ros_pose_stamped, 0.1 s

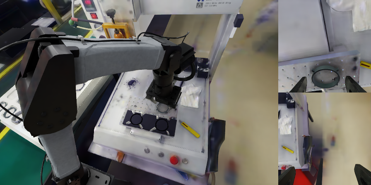R 274 -294 320, 48 0 -88, 2 -100 0, 92. L 317 47 68, 0 0 -100, -15 -99 0, 60. Camera 58 -17 522, 51 31 -80, 32 -93 -15
right_pose: {position: {x: 0.2737, y: -0.2938, z: 0.3203}, orientation: {x: -0.969, y: -0.008, z: -0.246, w: 0.000}}
right_gripper: {position: 0.0922}
left_pose: {position: {x: 0.3174, y: 0.0473, z: 0.0685}, orientation: {x: -0.997, y: 0.076, z: 0.000, w: 0.001}}
left_gripper: {position: 0.0604}

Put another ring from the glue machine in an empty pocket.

right_pose: {position: {x: 0.2738, y: -0.2938, z: 0.3205}, orientation: {x: -0.969, y: -0.008, z: -0.247, w: 0.000}}
left_pose: {position: {x: 0.3119, y: 0.0500, z: 0.0604}, orientation: {x: -0.997, y: 0.076, z: 0.012, w: 0.004}}
left_gripper: {position: 0.0610}
